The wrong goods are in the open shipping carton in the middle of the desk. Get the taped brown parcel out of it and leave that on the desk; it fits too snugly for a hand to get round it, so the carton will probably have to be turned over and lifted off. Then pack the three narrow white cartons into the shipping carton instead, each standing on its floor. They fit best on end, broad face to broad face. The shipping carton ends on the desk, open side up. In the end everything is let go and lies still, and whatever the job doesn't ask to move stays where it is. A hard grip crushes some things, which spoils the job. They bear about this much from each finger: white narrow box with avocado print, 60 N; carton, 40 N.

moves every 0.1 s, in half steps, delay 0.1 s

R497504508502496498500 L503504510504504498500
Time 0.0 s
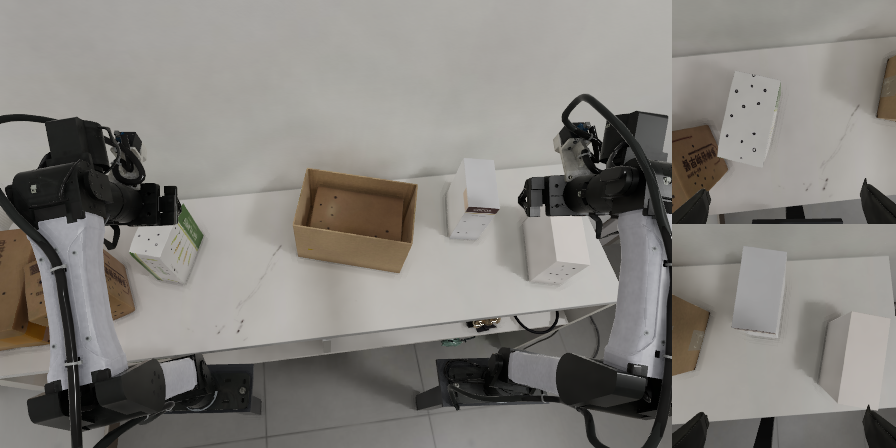C563 R597655339500588548600497504092 L420658334501591542600498503092

R494506515506490497500 L506506521506510499500
R487512529511480495500 L516510540512520497491
R478514534515472492500 L525512551519530496491
R466516537519462490500 L536522558521540494482
R458514536523456490500 L548526558521548494482
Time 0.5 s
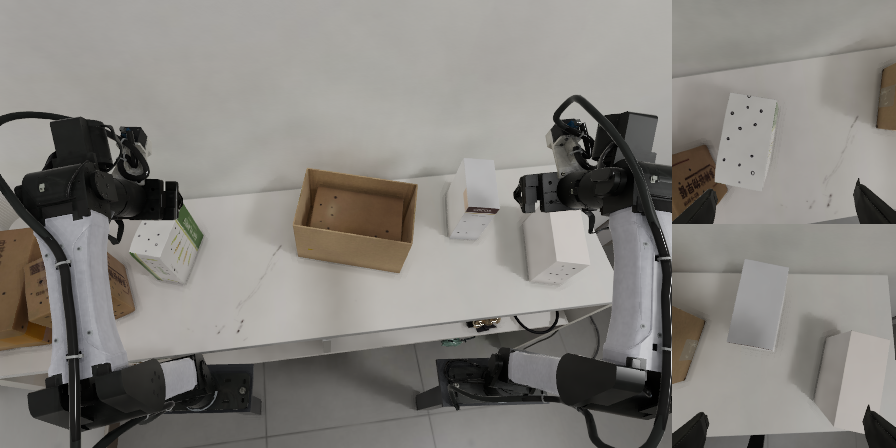C563 R597659346500585553599493511092 L421660340504587549600498496080

R455510529525454489491 L558526555521552494482
R451506525527452489491 L567526549521556492482
R448504517529452489482 L566526541519552492482
R448500513531452489482 L563524533517548494482
R447498506531452489482 L561522529517546494482
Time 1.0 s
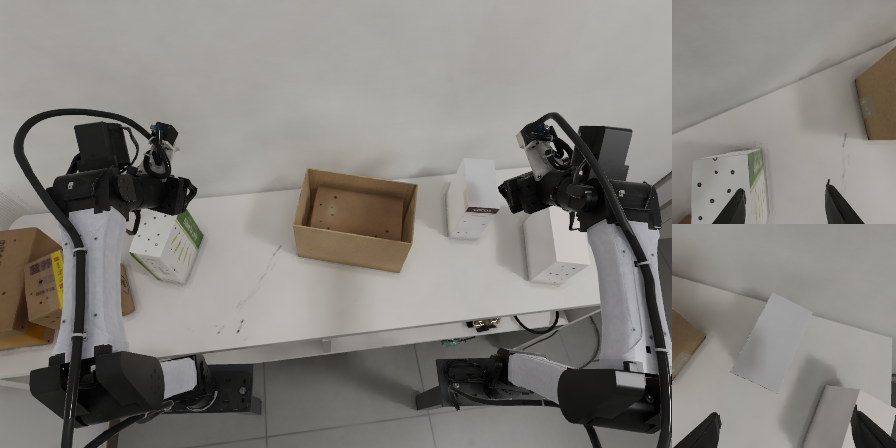C563 R590663354491574567592482534073 L429667351522580556595497468044

R445498504531452489482 L561522527517544494482
R444498500531454489482 L562524525517544494482
R444498496531454489482 L562526523517542494483
R447498492531454489482 L562526521517542492487
R447498490532454487482 L562528519515542492490
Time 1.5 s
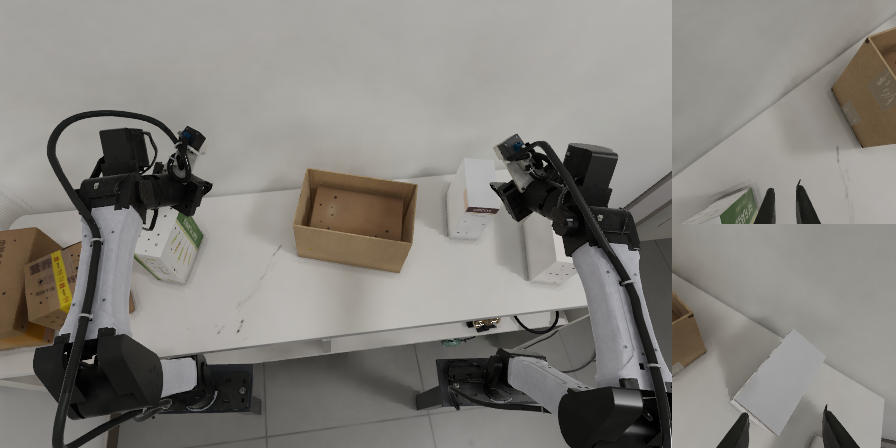C563 R582665357476559577578464551034 L439673357539573557583499445005

R445502488532454485482 L563530517515544492495
R445504486534454486482 L563530517517544492500
R447506484534454486485 L565530513517544492500
R448510482532454483489 L565532511517542492500
R448514482532454483493 L565534509517542490500
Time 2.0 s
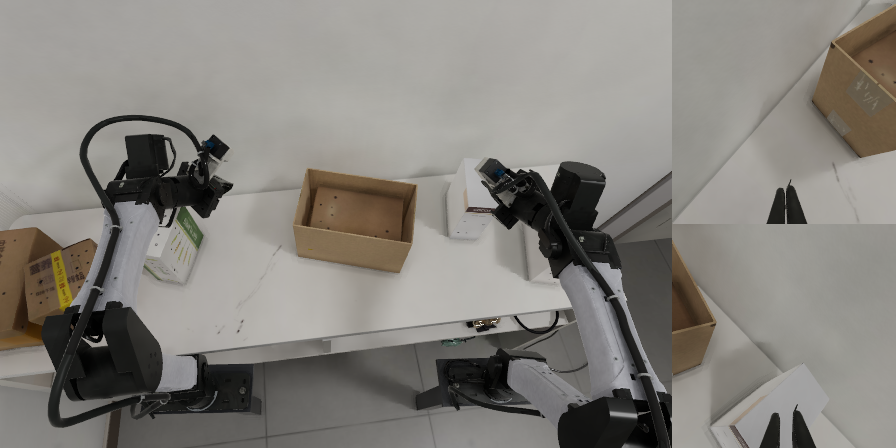C563 R576667357463546581562447558003 L448680361552567553570501429000

R448518480532454481500 L563536509517542490500
R448526480530454481500 L562540505515542488500
R448530480530454479500 L562540503517542488500
R448538480531452477500 L563542499517542488500
R450548482531452477500 L563544497518542486500
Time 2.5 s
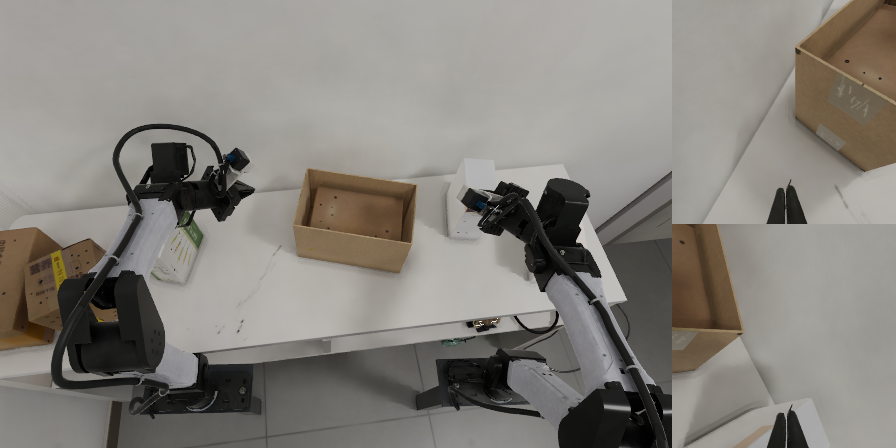C563 R568673356446534577536427558000 L458691365568558545551506414000

R452564483527452477500 L563546495518542486500
R450574482525454475500 L561548493516542486500
R452578481523454476500 L560546488516540484500
R454580481523456476500 L554546488516538484500
R464564482518464482500 L544534487514532485500
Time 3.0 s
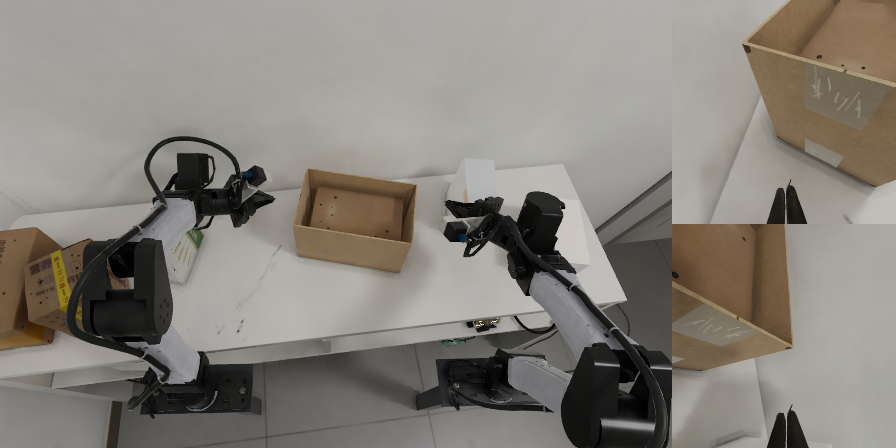C563 R561687355434532568512416552000 L467702365579551535534511407000

R464564482516466482500 L540528486513528487500
R466566482516468484500 L538524486513526487500
R464576480514466483500 L538528484511524487500
R472556481507474487500 L530522485507518489500
R474544481509478489500 L526518485505516490500
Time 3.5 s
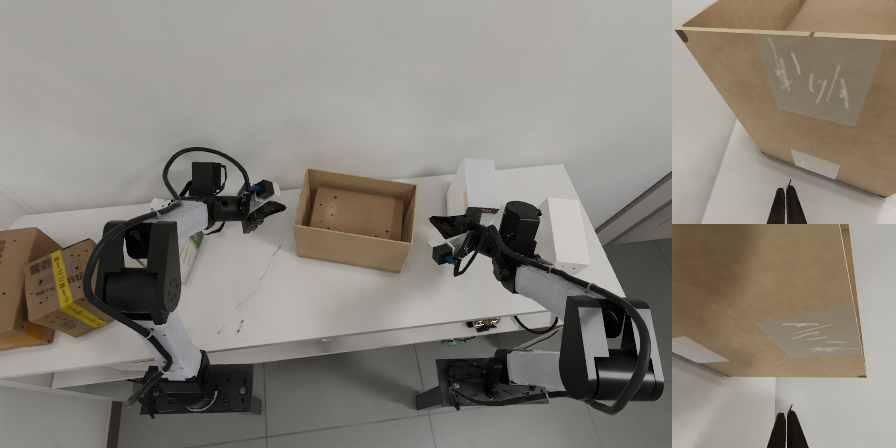C563 R556702353427536558493412547000 L472710364585544527522515404000

R475536485511480493500 L524514486507514491500
R476544481507480495500 L523516488507514491500
R478542482505482494500 L522518486503514492500
R480530482504484496500 L521514488503512492500
R483518486504486498500 L517504492505510492500
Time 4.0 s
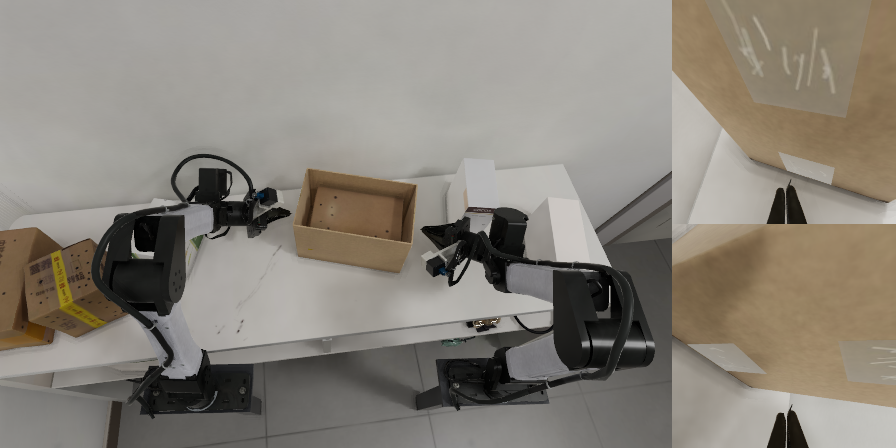C563 R554711352424538553484410541000 L474714363588542524518517403000

R483514488502490500500 L517504492505508494500
R483514490502492500500 L515506490503508494500
R483516490500492502500 L517512490501508494500
R485520490498494502500 L515512490500508496500
R485520492 L517512490500506496500
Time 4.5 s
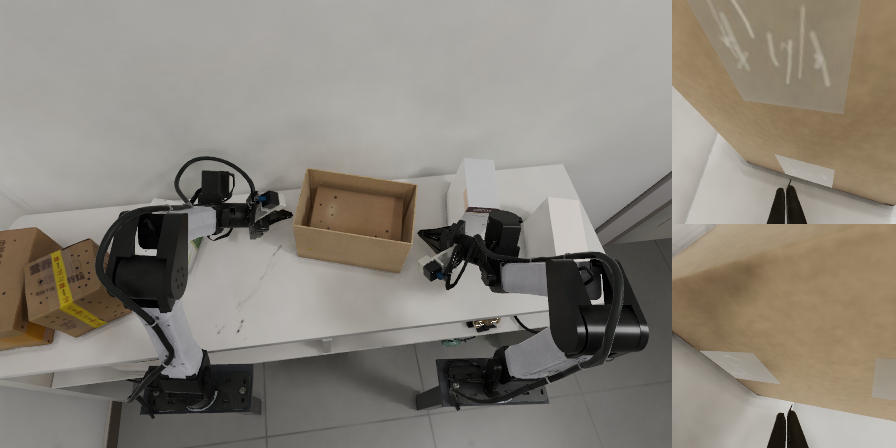C563 R552714351423538551482410539000 L476716363588541523517518403000

R487516493 L515508492501506494500
R489512493 L513508491498506496500
R493506493 L511506491498506496500
R493504493 L511500493498506496500
R493502493 L511500493498504496500
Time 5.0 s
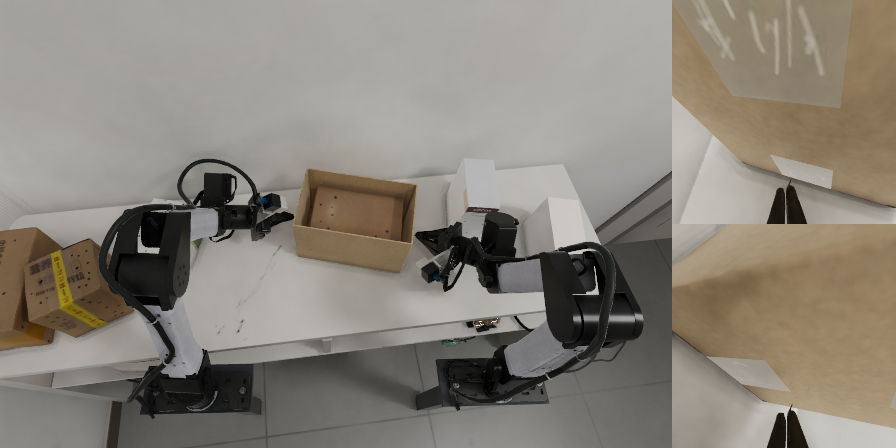C563 R551716351422538550481410539000 L476717363589541523516519403000

R493502493 L511500493498504496500
R494502495 L509498495498504496500
R496500498 L504500496
L502498498
hold
hold
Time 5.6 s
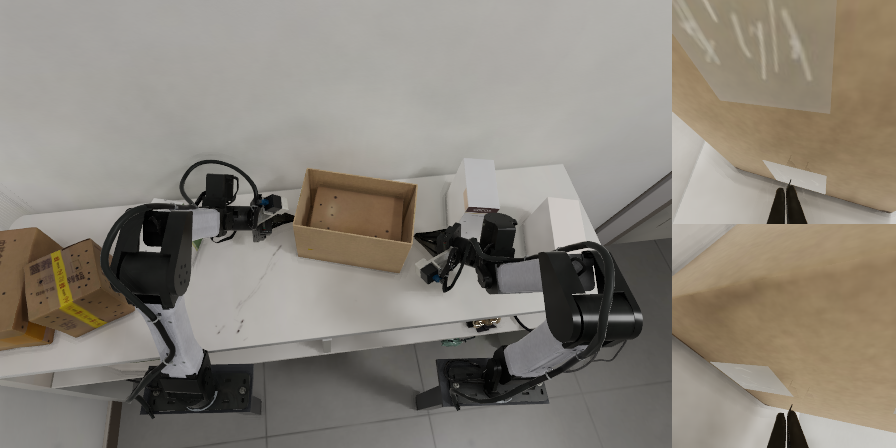C563 R550716350422538550481410540000 L477717362590539521515518403000

hold
hold
R488496501 L512496501
R475494503 L524494499
R470492503502496502500 L531492489498504498500
R474492503502498502500 L530492483496504498500
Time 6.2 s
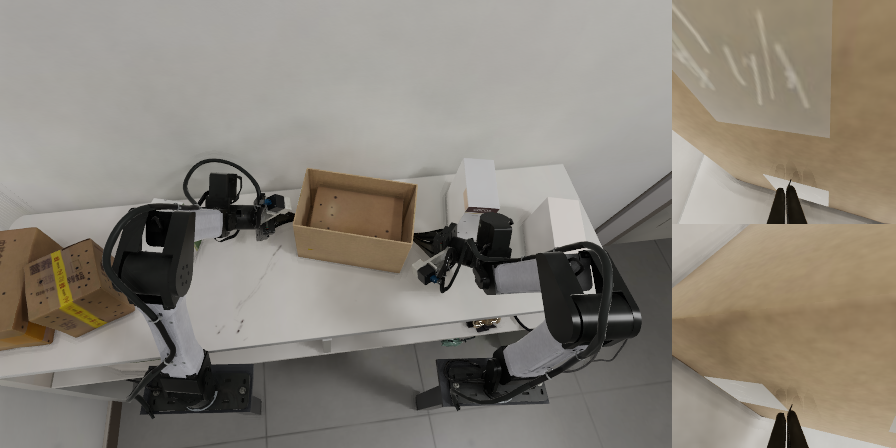C563 R547716350420537548481410539000 L480716362590538520513519403000

R480490502502496502500 L526486483499508494500
R471484493504488504500 L535480474497514492500
R465476486505482509500 L544474465499520488500
R458470481507478511500 L551466457500524484500
R452460475505474513500 L554456447496526481500
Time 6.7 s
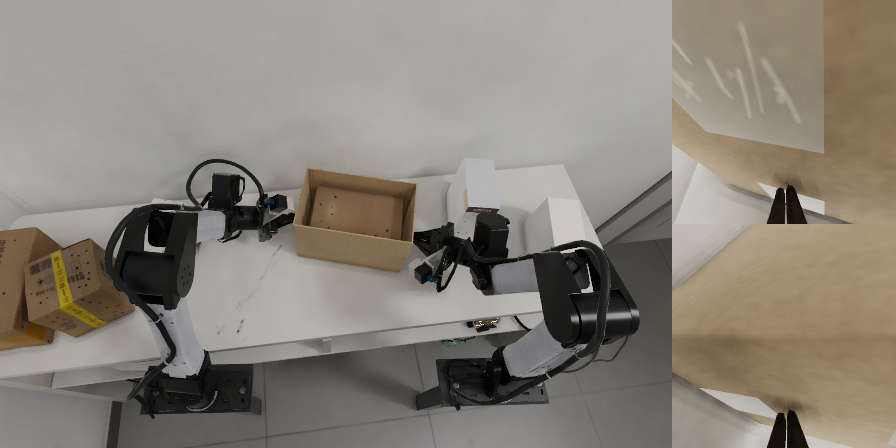C563 R546715350421537548482410539000 L481716362590538520514518403000

R447450466502472516500 L559444438492528477500
R445432452491474523500 L553428419480522476500
R444416440481478528500 L545410404469516474500
R441410431474480533500 L539406396461510474500
R441414429470480537500 L537410395459508473500
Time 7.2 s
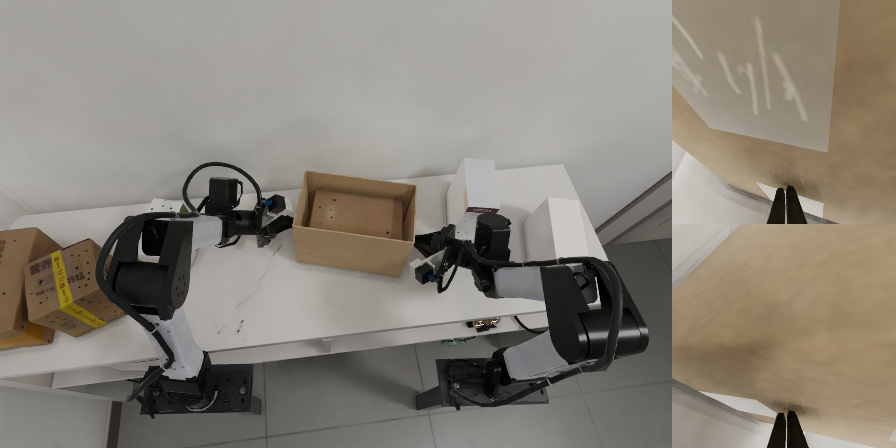C563 R545711346420538547489414550000 L480712355590538521521505402000

R439424427464478538500 L534422393452508475500
R440430421460478538500 L530428393448508476500
R438430421461476540500 L527428396452508477500
R438428421461474540500 L525428400456508479500
R440432419459472540500 L524432404458510479500
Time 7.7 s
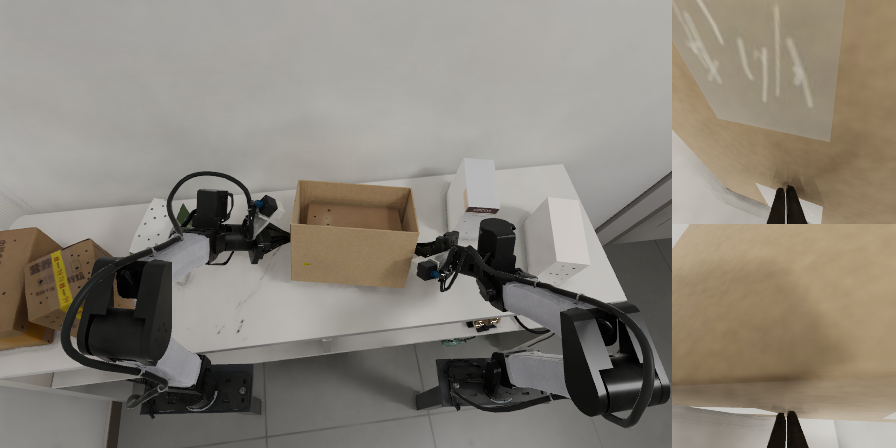C563 R544707339419539544504429571000 L478706342588543520532476408000

R441434415457472540500 L522434410460510480500
R439432413459472542500 L521438416462512480500
R439434411457470542500 L519442420464510480500
R441438409455470541500 L518442428466508478500
R442440405453470541500 L515440435468506476500
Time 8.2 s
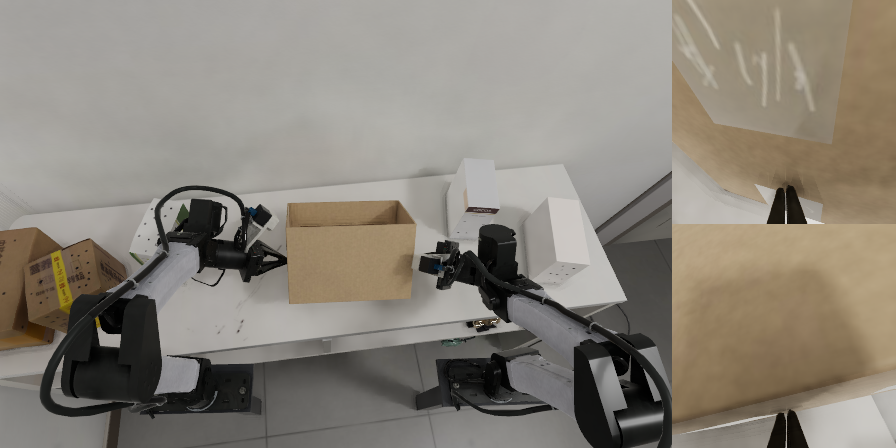C563 R541705331417540539519454587000 L475703327587549509538446425000

R442444401454472539500 L515442437469502474500
R444446401452472539500 L514444441469498472500
R446450402452472535500 L515450439467494472500
R450456402450474533500 L515456435463492470500
R452458402453474529500 L515460439461488470500
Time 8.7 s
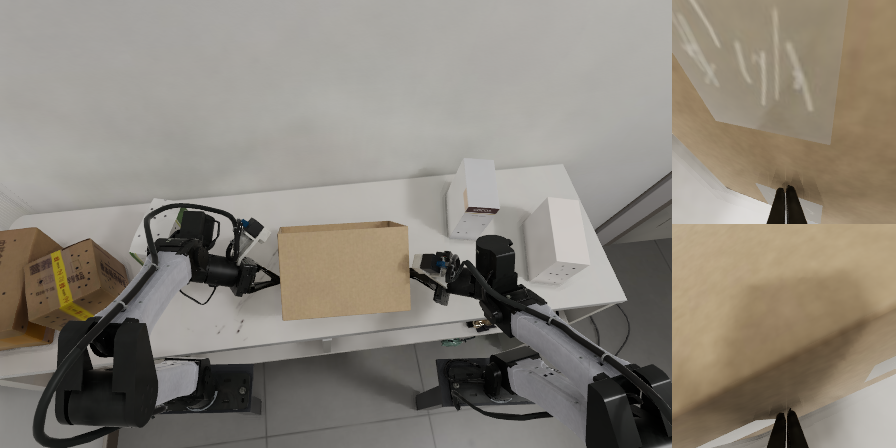C563 R538704322414541532528485595000 L472702315586551502544428446000

R454458405455474527500 L516460441461484470500
R456460409457472524500 L516462445461482470500
R457462411457472522500 L516464443457482469500
R459464413458470520500 L516468447457482467500
R461462417460468518500 L516470449457480467500
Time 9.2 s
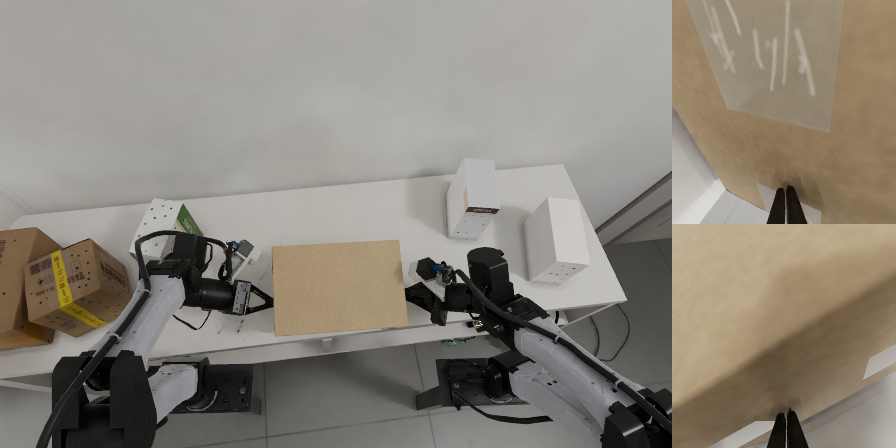C563 R535708309414548518531521593000 L470705303586552500551416480000

R460452419462468518500 L515462453459480469500
R462436425464468520500 L515454455459480471500
R461414435465472522500 L512444459458480475500
R460396443467474525500 L512438461458480481500
R459390453469480527500 L511438469457482485500
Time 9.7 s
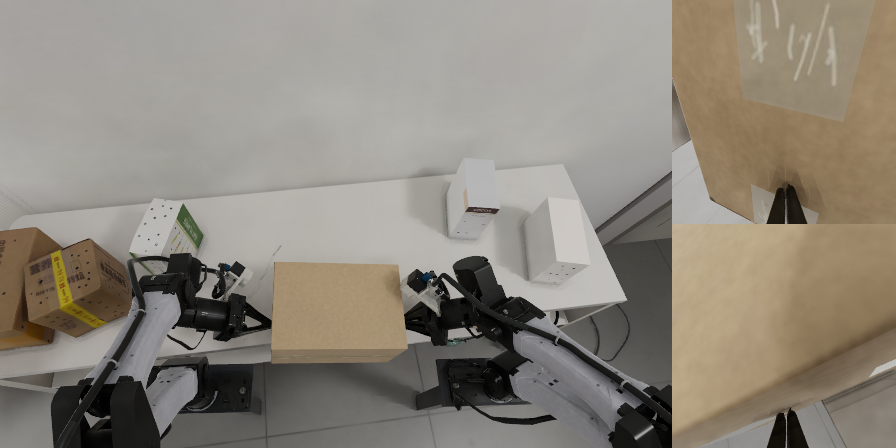C563 R534711294417556495529550582000 L469703291587549495550414515000

R458384459469484529500 L508438481459482490500
R457384469467490531500 L508438497461480490500
R458386475465494530500 L509440507463478492500
R459388486465496530500 L510444517461474490500
R461388492463498528500 L512444523459472490500
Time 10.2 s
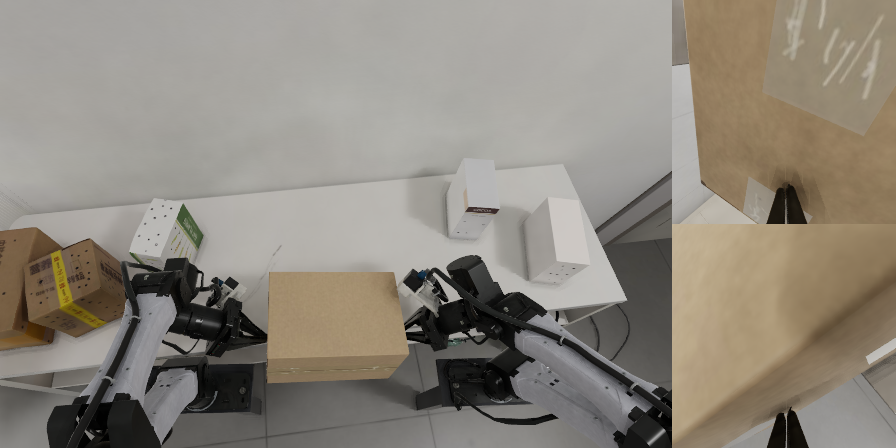C563 R533707290418555487536568564000 L468699286584553488553427543000

R462392502461498528500 L515444530457470489500
R463394510461500528500 L516444538455468487500
R463394522461502528500 L519446544453466485500
R463394530463506530500 L521446549454464483500
R462400538465506528500 L523448551454464483500
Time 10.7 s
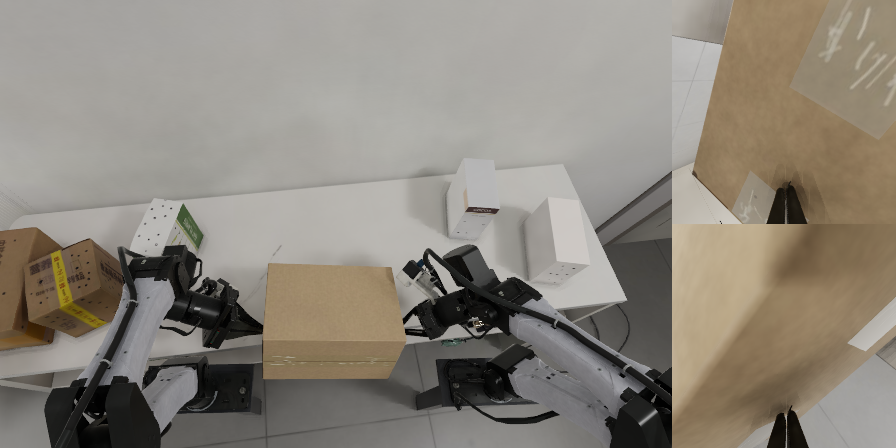C563 R532704293418554481546582536000 L467697291581556485549448570000

R463404542465508528500 L524448555456462481500
R465412544467508525500 L526448557456462479500
R467420547467510523500 L530448562456460477500
R469430547468510521500 L532450562456460477500
R471438547466512516500 L536448562456460475500
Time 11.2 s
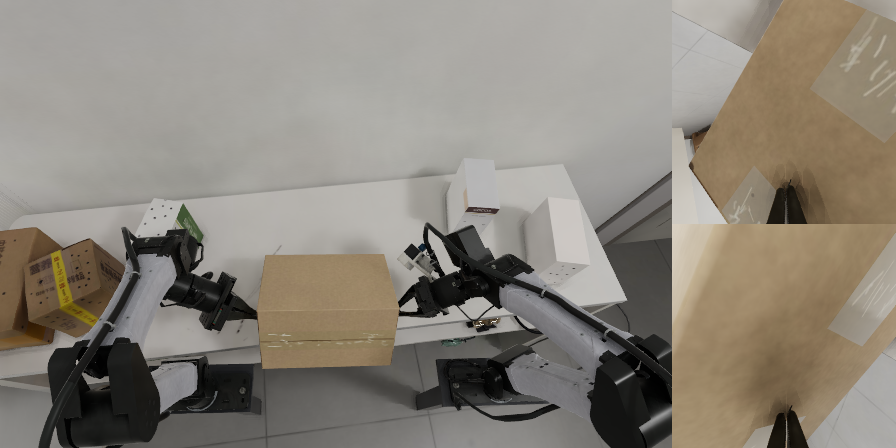C563 R530700300416550479550586508000 L465698297578560483539474588000

R471448545464512514500 L538448562457458473500
R473456543464512512500 L540452561457458473500
R473462543463512510500 L542454561457460471500
R471470541463512508500 L542462559455460471500
R472476535467510507500 L543468553459464471500
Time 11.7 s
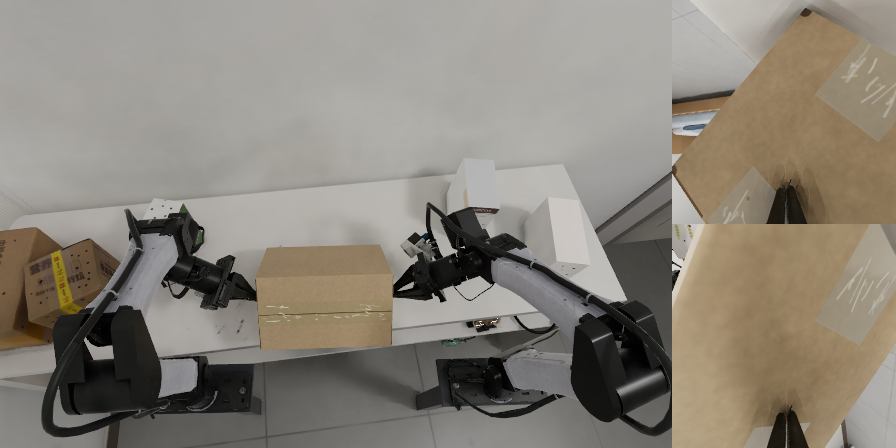C563 R529698311413546481550583473000 L464698308579560485516504599000

R473482529471506507500 L541474545463468474500
R472488519475502507500 L542480537467474474500
R471492511479500508500 L543484529471480475500
R472494503481496506500 L542486519475486475500
R470496495483494504500 L543488511477490475500
